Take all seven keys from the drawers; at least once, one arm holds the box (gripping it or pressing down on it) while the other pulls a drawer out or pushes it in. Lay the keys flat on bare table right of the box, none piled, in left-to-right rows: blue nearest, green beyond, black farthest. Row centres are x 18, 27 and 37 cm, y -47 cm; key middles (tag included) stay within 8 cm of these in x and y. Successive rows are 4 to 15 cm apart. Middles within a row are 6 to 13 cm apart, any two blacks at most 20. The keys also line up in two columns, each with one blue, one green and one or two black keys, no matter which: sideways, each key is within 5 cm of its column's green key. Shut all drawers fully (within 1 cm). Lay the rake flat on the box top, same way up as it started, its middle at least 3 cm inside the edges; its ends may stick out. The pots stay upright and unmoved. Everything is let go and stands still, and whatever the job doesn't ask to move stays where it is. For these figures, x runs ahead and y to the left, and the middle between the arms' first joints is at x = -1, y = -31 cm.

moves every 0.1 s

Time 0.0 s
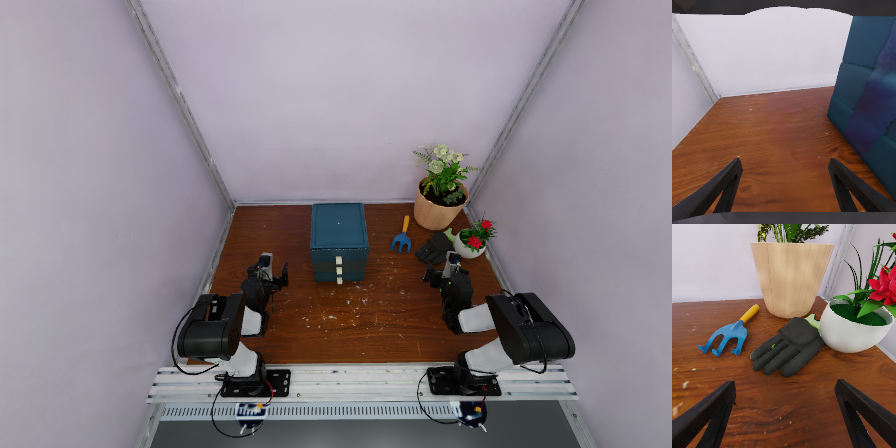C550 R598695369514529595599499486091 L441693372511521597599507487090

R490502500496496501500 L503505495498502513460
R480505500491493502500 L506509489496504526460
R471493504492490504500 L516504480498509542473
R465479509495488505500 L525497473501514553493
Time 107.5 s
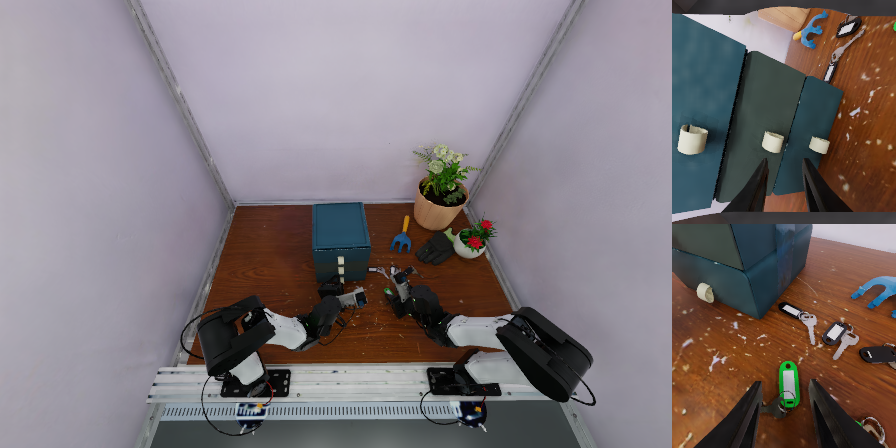C550 R549707350457556571585500552043 L502693354525527593529590466036

R498496502 L496509495492484475500
R498496502 L498508495493484475500
R498496502 L497511495492484476500
R498496503 L496515494491484478500
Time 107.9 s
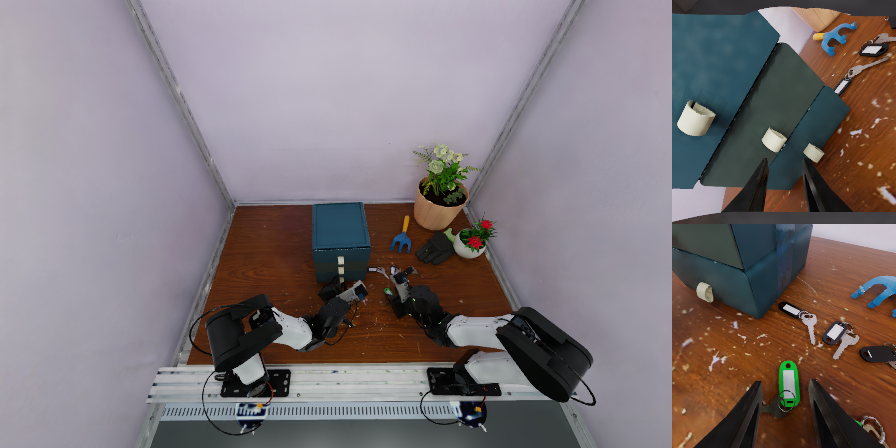C550 R549707350457556571585500552043 L502692354518526595556576468036

R498496503 L494516493491484479500
R497496503 L494517493491484480500
R497496503 L494518492491485480500
R498496503 L493518492491485481500
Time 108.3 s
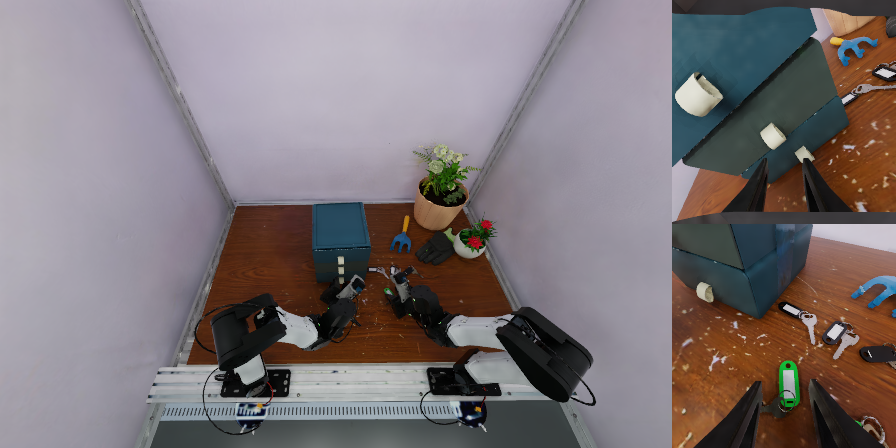C550 R549707350457556571585500552043 L503694354512528595577558473036

R498496503 L493519492491485481500
R497496503 L493519492490484481500
R498496503 L493519491490484482500
R498496503 L492519490490484482500
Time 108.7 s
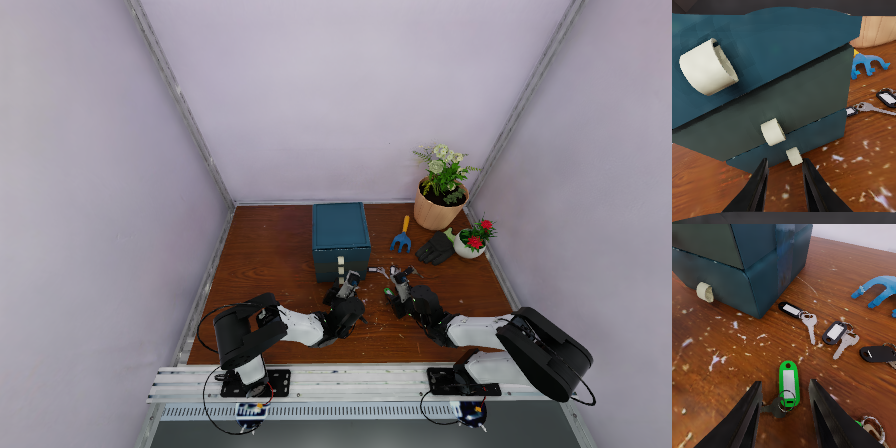C550 R549707350457556571585500552043 L503695354506533594592535482036

R497496503 L490520490491484483500
R497496503 L489521490491484484500
R498496503 L489520490491485484500
R498496503 L490519489491485484500
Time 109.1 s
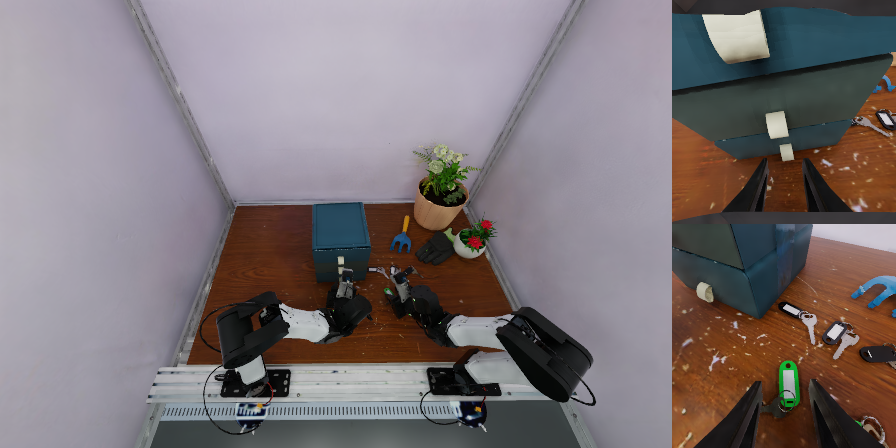C550 R549707350457556571585500552043 L503697354502538592599514492036

R497496503 L492523489492488489500
R497496503 L495527489493491493500
R498496503 L494525489495494499500
R498496503 L493519489496497503500
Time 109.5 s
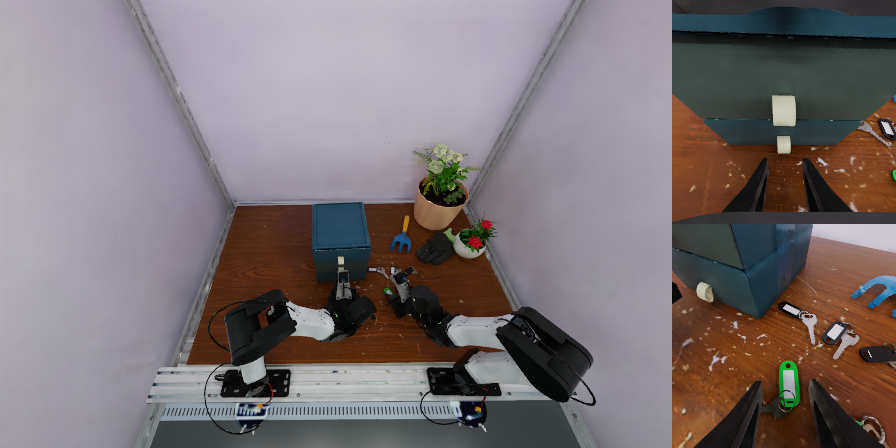C550 R549707350457556571585500552043 L504702353498543590600498503036

R497496503 L493511490497499504500
R497496503 L493508492498499505500
R498496503 L493507492498500506500
R498496503 L494507492498500506500
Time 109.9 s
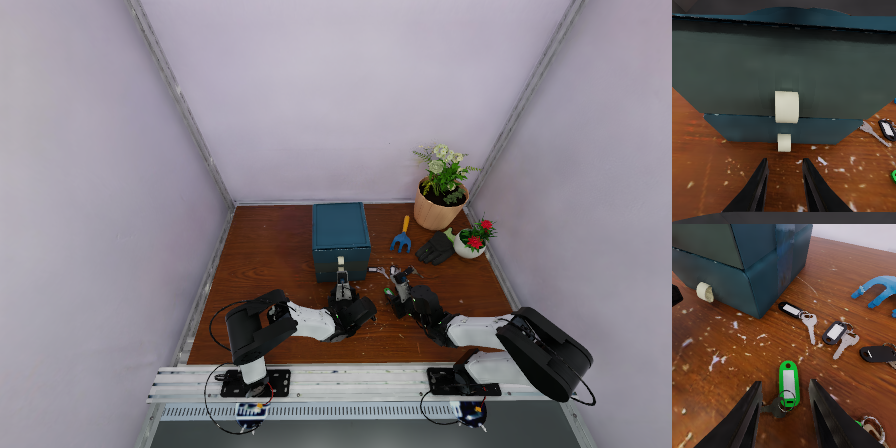C550 R549707350457556571585500552043 L504702353498544590600496504036

R497496503 L494507492498500507500
R498496503 L494507492498500507500
R498496503 L493508492498501507500
R497496503 L493508491498501507500
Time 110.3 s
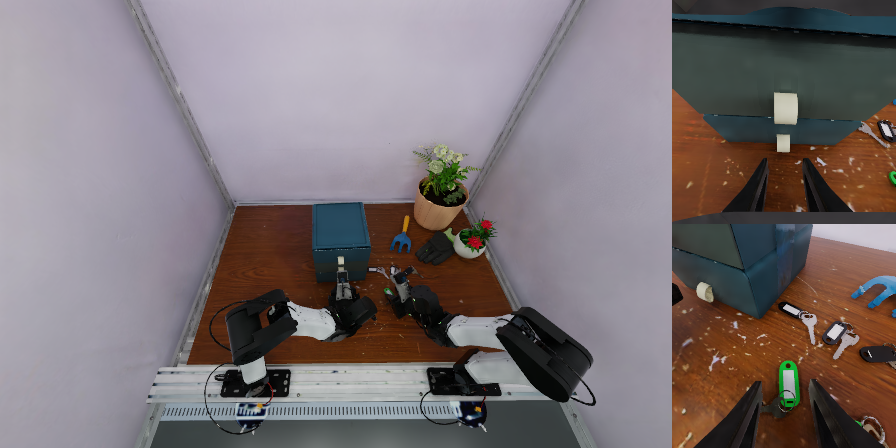C550 R549707350457556571585500552043 L504702353498544590600496504036

R498496503 L493509491498501507500
R497496503 L493509491498501507500
R497496503 L492509491498501507500
R498496503 L493512502498501507500
R498496503 L494516512498501507500
R497496503 L496519518498501507500
R497496503 L496518520498501507500
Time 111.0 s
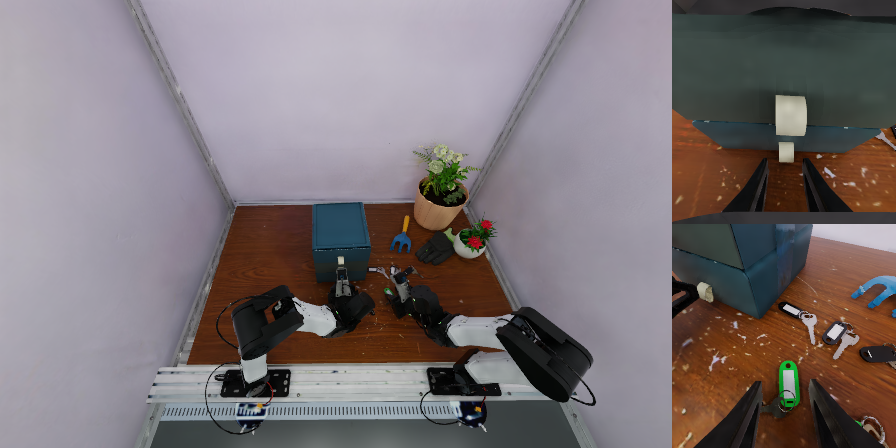C550 R549707350457556571585500552043 L503705358496544590600497506036

R497496503 L500513515498503506500
R498496503 L501511510499503505500
R498496503 L500509504498503505500
R498497502 L499509499498503505500
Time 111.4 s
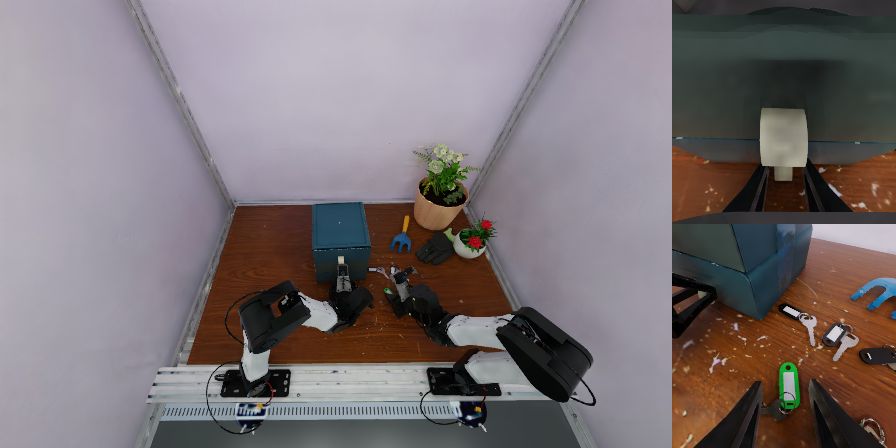C550 R549707350457555571585500552043 L504707362497544590600498504036

R499498501 L497507498498502505494
R499498501 L496506498498501504494
R499498501 L495506498498500504488
R499498501 L495507498498500504488
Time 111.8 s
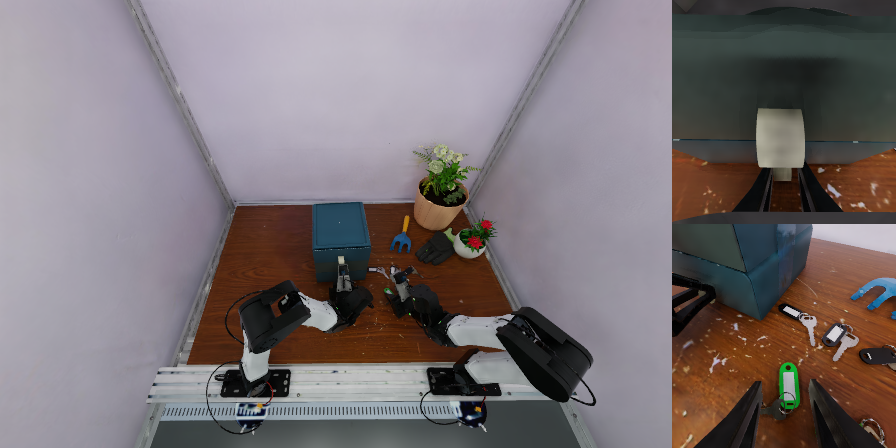C550 R549707350457555571585500552043 L504707362498544590600498503024

R499498501 L495507498498500504488
R498497501 L497507497498501504488
R499497501 L497507496498501504489
R500498501 L497507496498501504494
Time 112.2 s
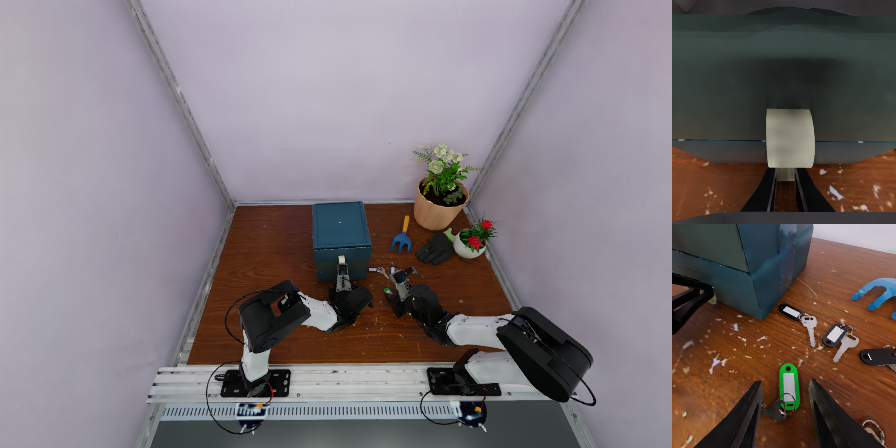C550 R549707350457556571585500552043 L503707362497544590600498504019

L497507496498501504494
R500498501 L497507496498501504494
R500498501 L497507496498501504504
R500498501 L497507496498501504500
R500498501 L497506496498501504500
R500498501 L498506490498501504500
R500498501 L498506483498501504500
R501498497499496492500 L497506474498500504500
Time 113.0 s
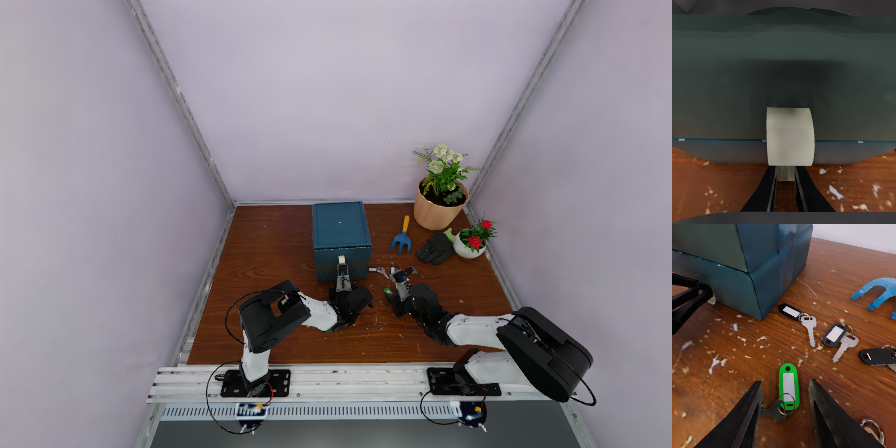C550 R549707350457556571586500552043 L504707362497544590600498504019

R502499492497492484500 L496506466498500504500
R498491492499487480500 L496506456498501504500
R494488491501483477500 L495506450497501504500
R492489489500481476500 L495506447497501504500
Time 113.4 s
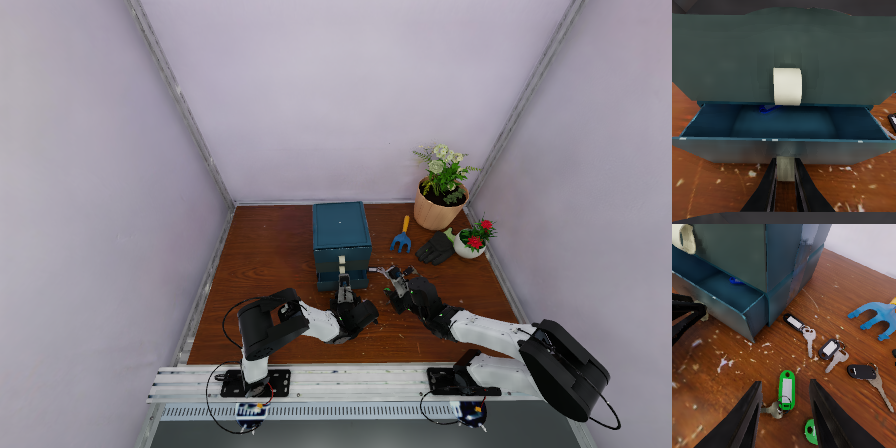C550 R546699351457560568579487560043 L504707351496543590600499505019

R491489488500480475500 L494506446497501504500
R490489488500479475500 L493506446497501504500
R490489487499478475500 L493505446497501504500
R489491486498478475494 L492505448497501504500
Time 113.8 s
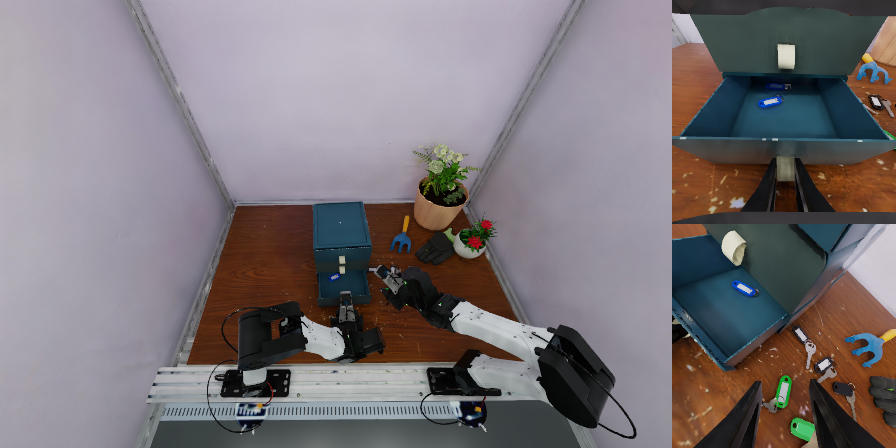C550 R540691351457566562562471573042 L505707336497542591600498504019

R487492484496477475494 L492505448496500504500
R484496482494476475490 L492505449496500504500
R483502481492475474493 L491505449497499504500
R481509479489475473500 L490505456497499504500
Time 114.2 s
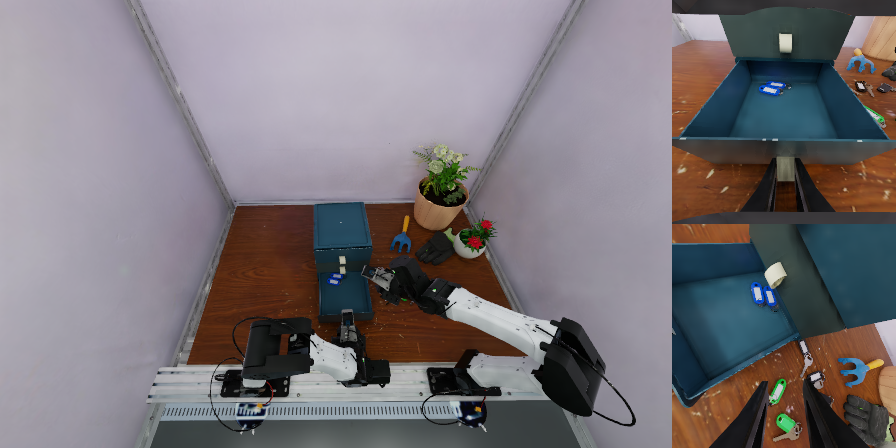C550 R533684349459573554541463583031 L506707323498542591600498503019

R480512478488474473500 L489504463497499504500
R479516478485475473500 L489504470497499504500
R479519477484476474500 L490504473496499503500
R478521477482478476500 L490504481497498503500
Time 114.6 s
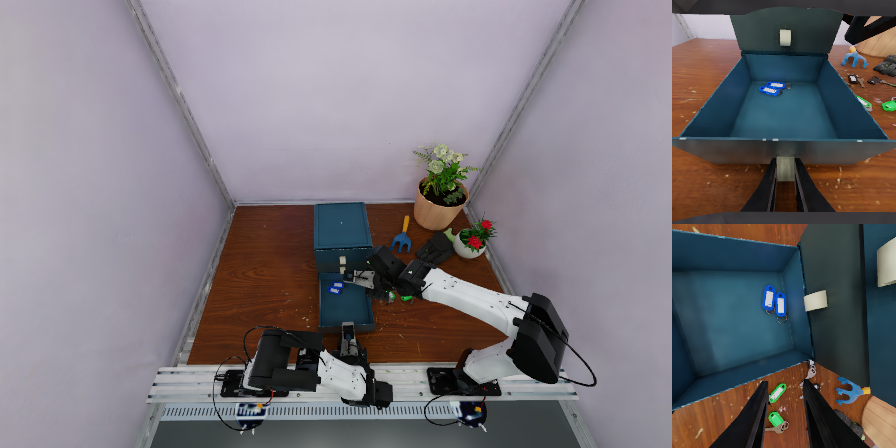C550 R522684347467586538513464592031 L506707314499542591600498502019

R477523477480480477500 L490504487497498503500
R476522482481484480500 L491504492497498503500
R474520486482488483500 L491504494497498503500
R478518491486491488500 L491504495497498503525
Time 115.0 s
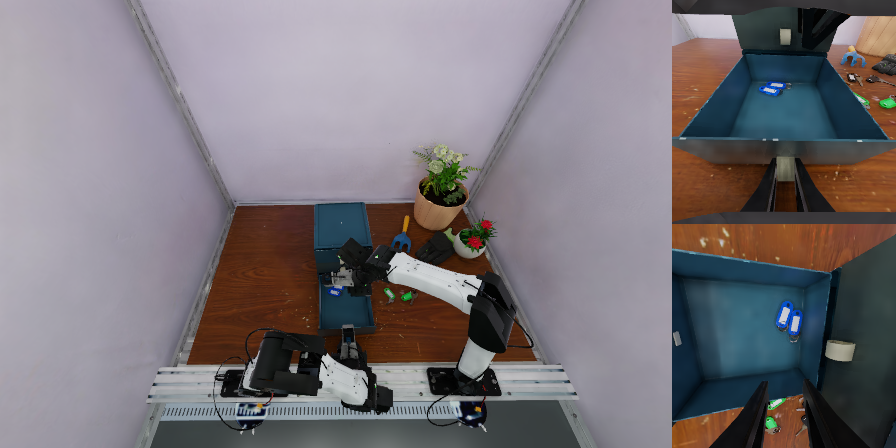C550 R508688347478595521493477597031 L506707312499543590600498502023

R481515495489493492500 L491504495497499503525
R493513492491495494500 L491502496498499504516
R500512490493496495500 L492499497500500504500
R504511487493497495500 L492498498501500505500
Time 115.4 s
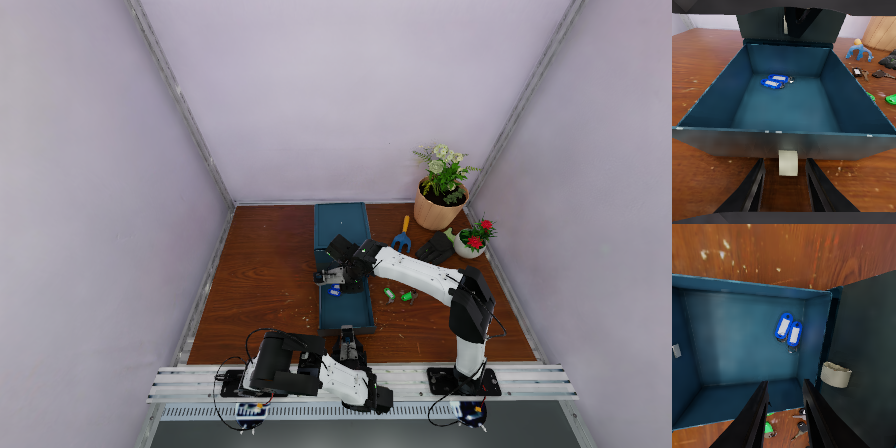C550 R504689348481597517490481598031 L506709311498546589600497504043

R504511488494497496500 L492497498502501505500
R502510489494497496500 L492497499502501505500
R502510490495497497500 L492496499502501505500
R502510490495497497500 L492496499502501505500
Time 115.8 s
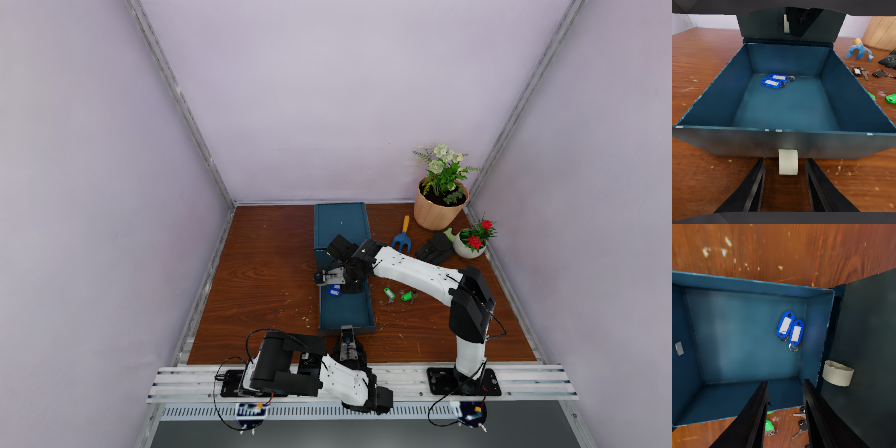C550 R504689348481597516490482598031 L506709311498546589600497504043

R502511490495497497500 L492496499502501505500
R502511490495497497500 L492496499502501505500
R502511490495497497500 L492496499502501505500
R502511490495497497500 L492496500502500505500
R502509492496498497500 L492497501502500504500
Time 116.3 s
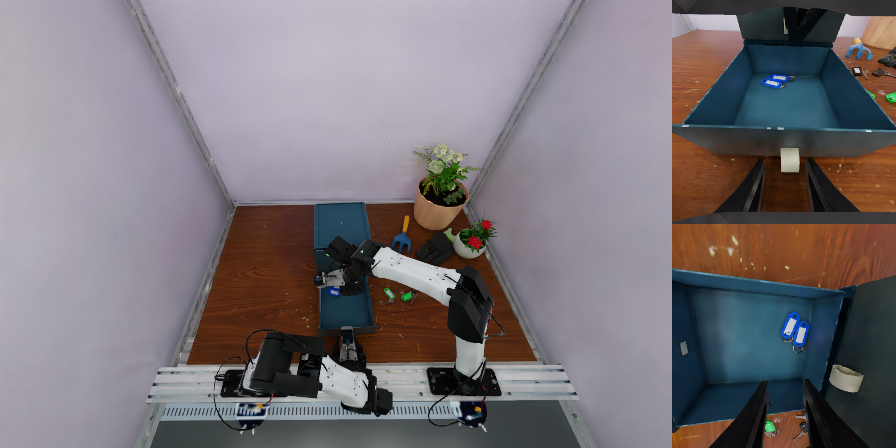C550 R504691346482597514488484598031 L505709311498546589600499504043

R503506495497499498500 L494497501501500503500
R502503497 L495498501
R502503498 L496498501
R502502498 L496498501
R502503499 L496498501
R502503499 L496498501
R502502499 L496498501
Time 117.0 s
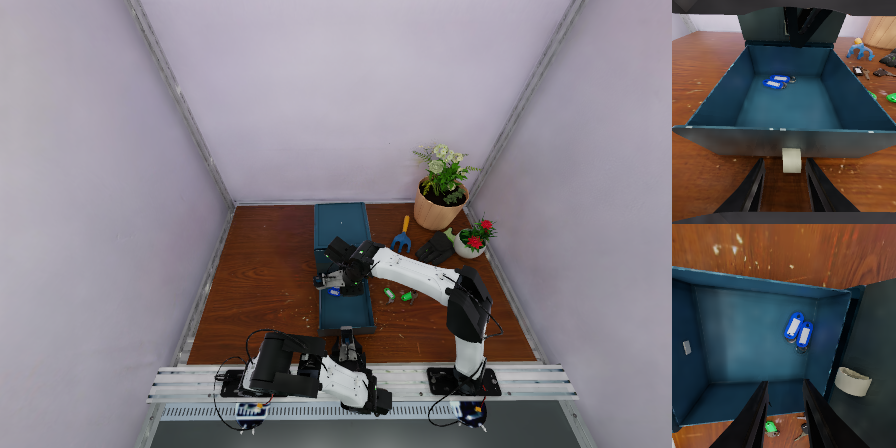C550 R504691346483598512487485598031 L505709311497545589600499504043

R502503499 L496498501
R502503499 L497498501
R502502499 L498499500
R502503499
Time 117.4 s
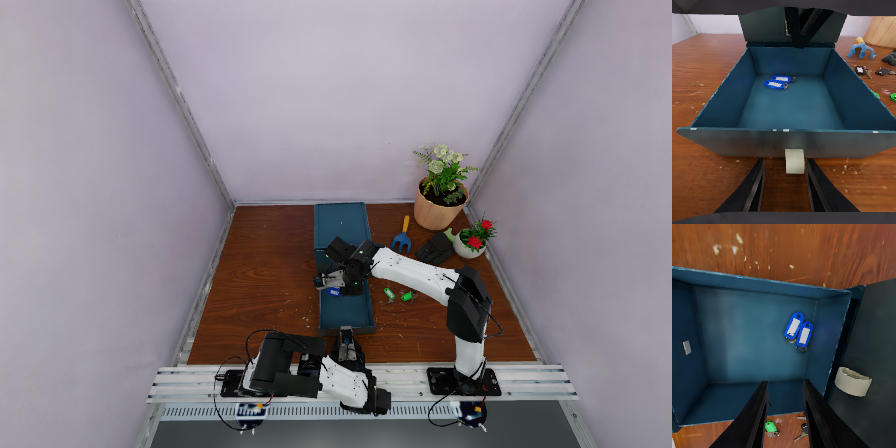C550 R504691346483598512487485598031 L504708311496545589600501504043

R502503499
R502502499
R502503499
R502503498502492497540
R502503497505485494540
R501504493508477491526
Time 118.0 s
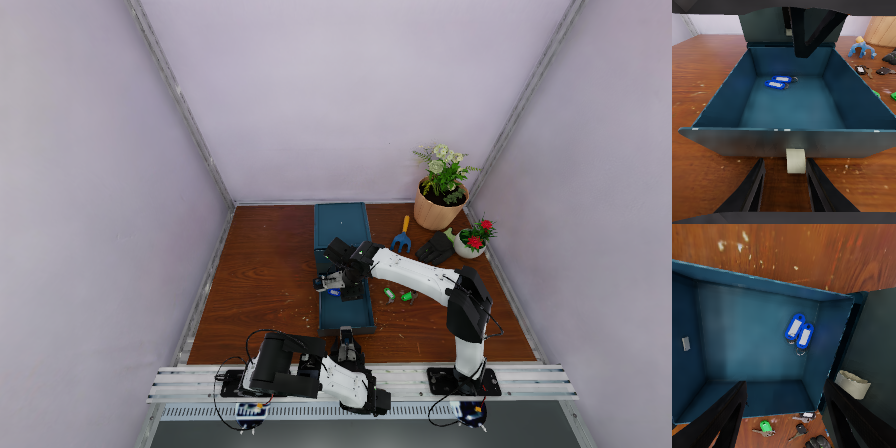C550 R503691345483598513479484596071 L504709311496545589600501503043

R501505490511472489505
R501507489513462486500
R502508490515454483500
R497504500516448483500
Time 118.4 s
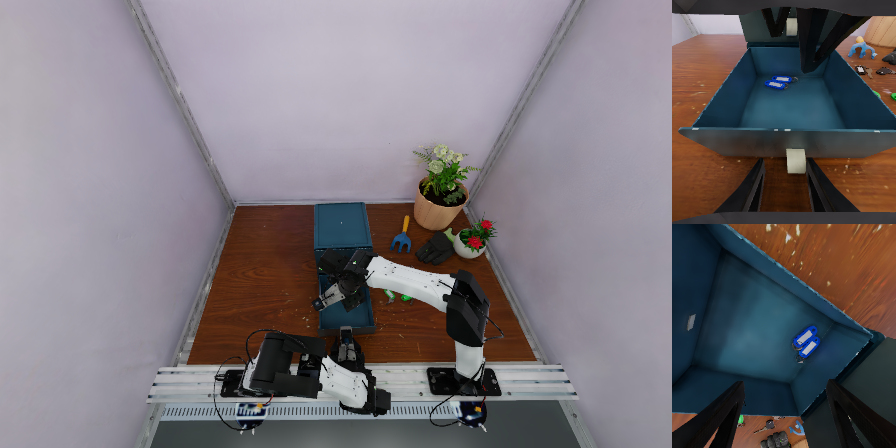C550 R501693339489598517443479579074 L504709311496545589600501504043

R494503507515445483500
R493503522514447484500
R491502532512450486500
R496500533514457485500
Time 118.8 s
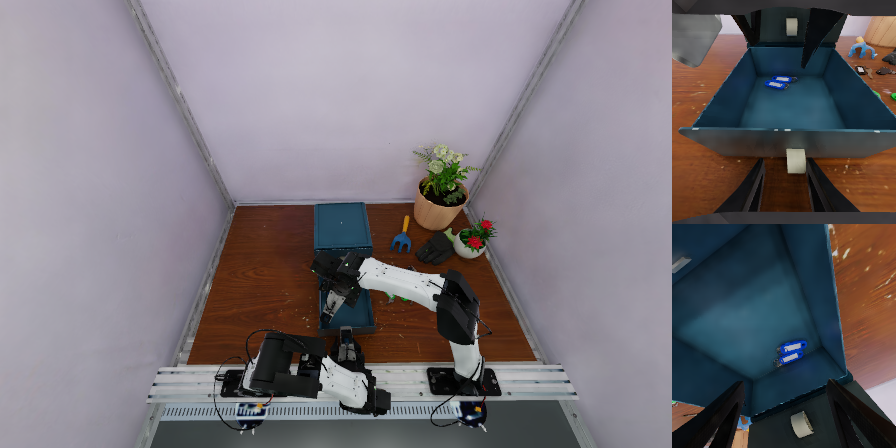C550 R497695341491597523409483538074 L504709311496545589600501504043

R502499532517463485500
R508510532518476484500
R510522533517487484500
R510532531514496486500
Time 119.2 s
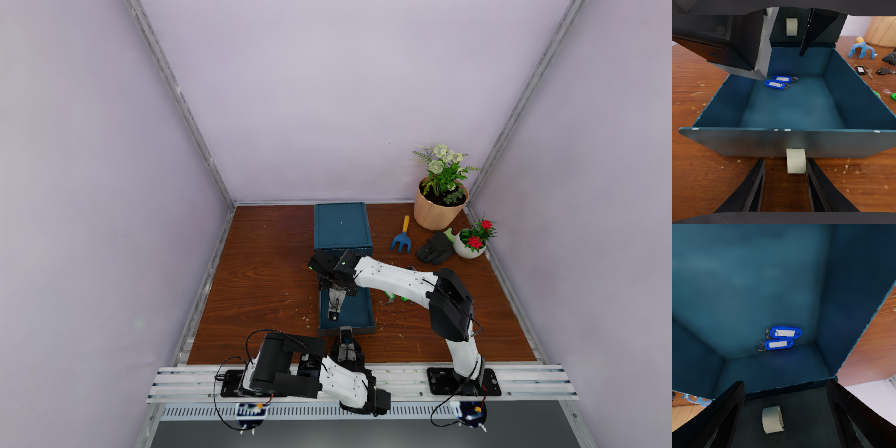C550 R496698348495594535401490512074 L504709311496545589600501504043

R511536527511501487500
R512530520507502490500
R511524515505502493500
R511515511503502495500
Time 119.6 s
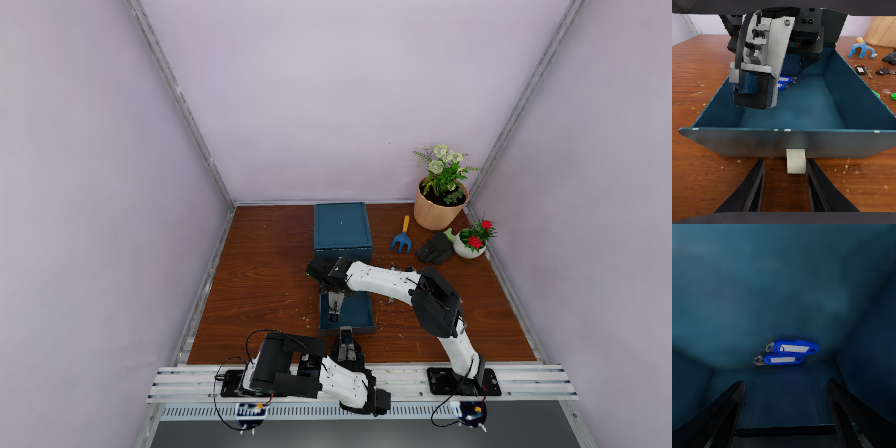C550 R497707351502592539401498511074 L504708311496545589600501503043

R511509509503502496500
R510505508502502496500
R511505508502502496500
R511504507502502496500
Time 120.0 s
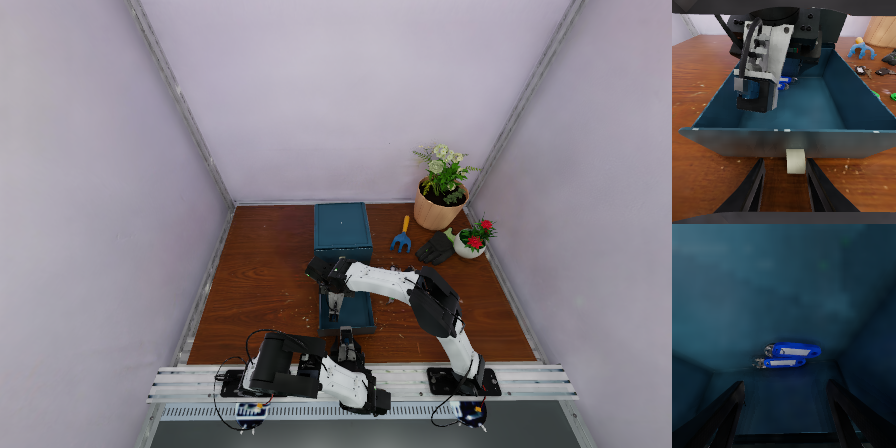C550 R497708352503592540401498511074 L504708311496545589600501503043

R511504507502502496500
R510504507502502497500
R510505507501502497500
R510505507501502497500
R511505506501502497500
R510505506501502497500
R511505506501502496500
R511505506501502496500
R510505506501502496500
R511505506501502496500
R511504506501502497500
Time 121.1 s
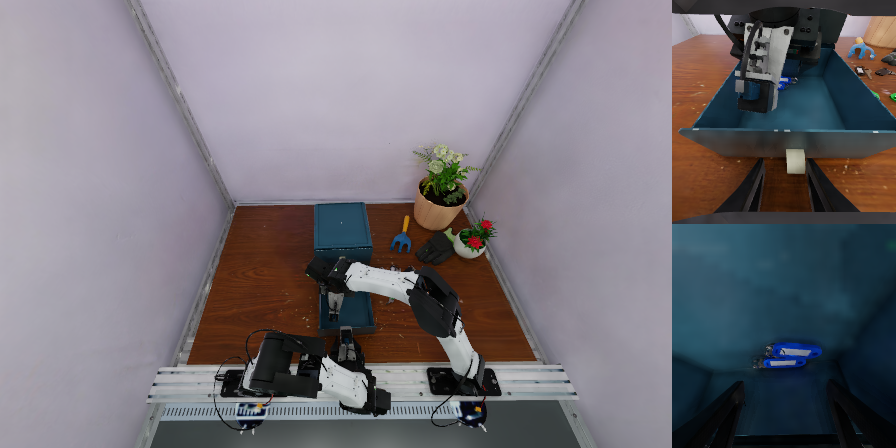C550 R497708352503591540401498511074 L504708311496545589600501503043

R510504506501502497500
R510504506501502497500
R510503506501502497500
R510503506501502497500
R510503506501502497500
R510503506501502497500
R510504506501502497500
R510503505501501497500
R508504503501501497500
R506503502
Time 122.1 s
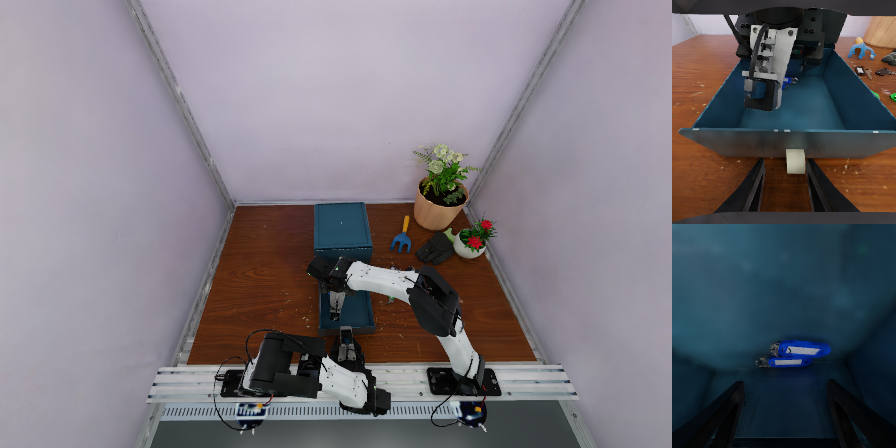C550 R499709353504591541401499512074 L504708311496545589600501503043

R504502502
R504502501
R504507503
R503513504
R503516504
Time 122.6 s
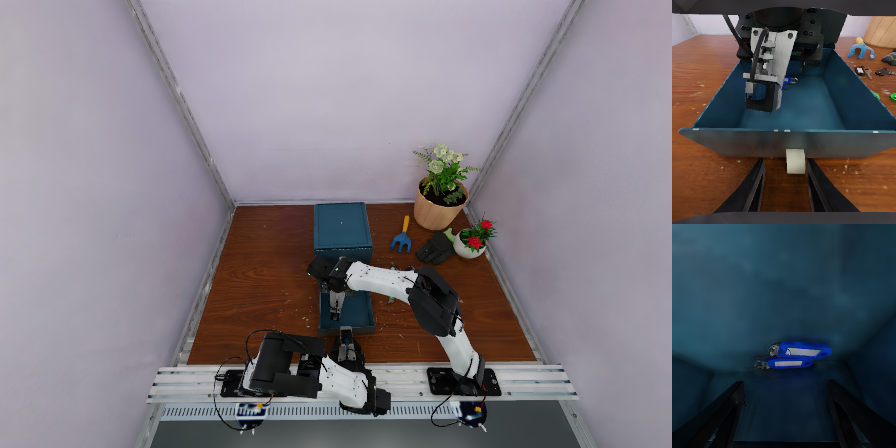C550 R499710353505591541401499512074 L504708311496545589600501503043

R503517503
R503514503
R502512503
R502509503
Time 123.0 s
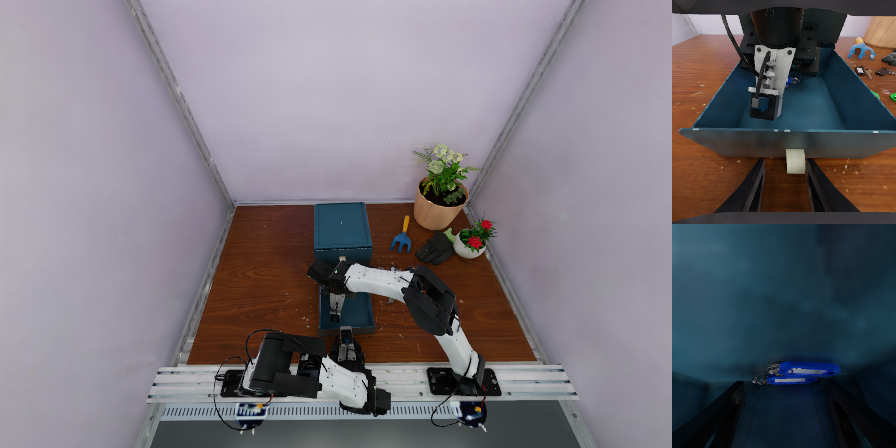C550 R499714354505591541401500512074 L504708311496545589600501503043

R503507503
R503505503
R504504502
R504503502
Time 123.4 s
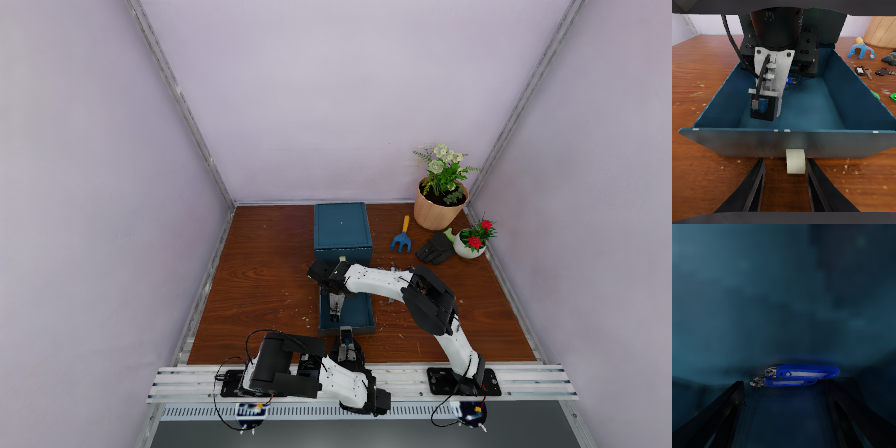C550 R498714354505591541401499512074 L504708311496545589600501503043

R504502502
R504502502500500498495
R504502502500500498495
R504502502500500498494
R504502502500500498494
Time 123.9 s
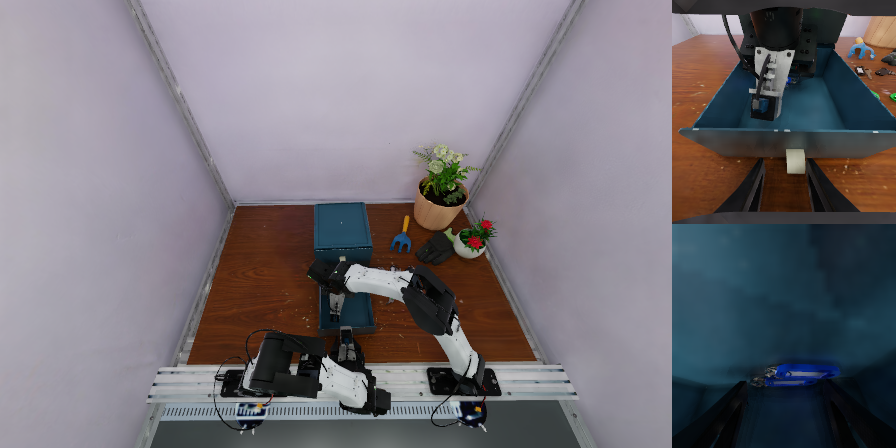C550 R498714354505591541401500512068 L504708311496545589600501503043

R504502501500501498494
R504502501500501498494
R503502501500501498494
R503502501500501498494
